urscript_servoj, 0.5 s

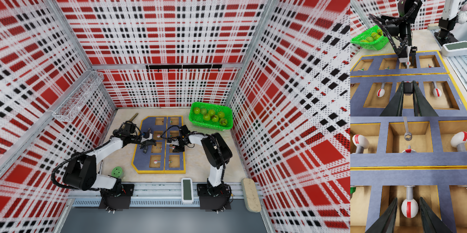R joints 27 105 56 -21 -34 -56, 280 -53 31, -2 62 -78, 100 -1 -3, 41. L joints -15 82 47 -18 60 58, 265 81 160, 6 -91 -41, -99 -1 -13, 16. Camera -123 -76 892, 65 1 -76, 0 -100 -1
servoj([0.4758, 1.8405, 0.9727, -0.3736, -0.5895, -0.9763]) # right
rq_move(142) # right
servoj([-0.2681, 1.4277, 0.8116, -0.3113, 1.0391, 1.0155]) # left
rq_move(213) # left

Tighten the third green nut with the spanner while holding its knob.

servoj([0.3299, 1.7362, 1.0399, -0.4941, -0.8984, -1.0344]) # right
rq_move(140) # right
servoj([-0.3832, 1.7127, 1.3082, -0.4264, 0.9908, 0.7720]) # left
rq_move(255) # left
